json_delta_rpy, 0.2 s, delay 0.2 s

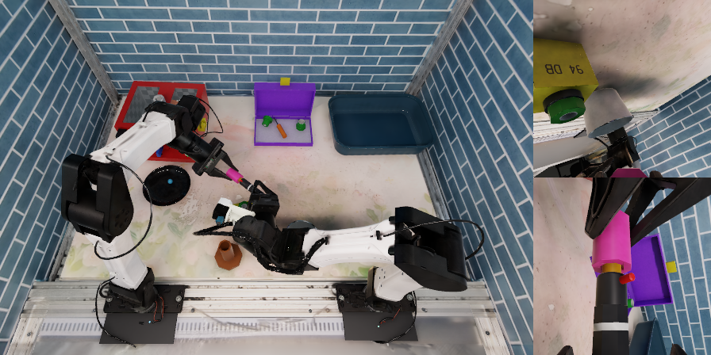R 236 11 167, 95 17 -25, 29 -25 92, 54. L 299 80 159, -20 -70 -69, 70 -59 40, 25. Camera -118 -8 833, 51 -1 -86, -1 -100 1

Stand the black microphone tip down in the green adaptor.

{"right": {"position": {"x": -0.5, "y": 0.0, "z": -0.1}}, "left": {"position": {"x": 0.1, "y": 0.3, "z": -0.3}, "grip": 0.00}}
